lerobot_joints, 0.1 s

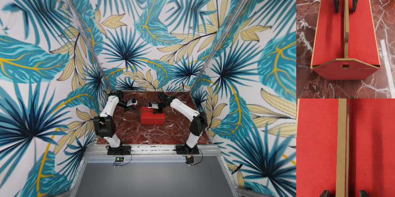R joints 35 104 93 -58 -25 -51, 301 -10 180, 0 54 -84, 100 0 0, 32. L joints 1 97 88 -81 50 92, 306 174 224, -1 -76 -65, -100 2 -1, 9. Camera -105 62 890, 63 -2 -78, -1 -100 2
{"right_j1.pos": 34.6, "right_j2.pos": 103.9, "right_j3.pos": 92.8, "right_j4.pos": -58.4, "right_j5.pos": -25.4, "right_j6.pos": -50.6, "right_grip.pos": 34, "left_j1.pos": 0.5, "left_j2.pos": 97.0, "left_j3.pos": 88.4, "left_j4.pos": -81.5, "left_j5.pos": 50.4, "left_j6.pos": 91.8, "left_grip.pos": 10}

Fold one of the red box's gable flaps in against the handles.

{"right_j1.pos": 34.7, "right_j2.pos": 103.8, "right_j3.pos": 92.9, "right_j4.pos": -58.5, "right_j5.pos": -24.9, "right_j6.pos": -50.3, "right_grip.pos": 0, "left_j1.pos": 0.5, "left_j2.pos": 97.0, "left_j3.pos": 88.4, "left_j4.pos": -81.5, "left_j5.pos": 50.4, "left_j6.pos": 91.8, "left_grip.pos": 9}
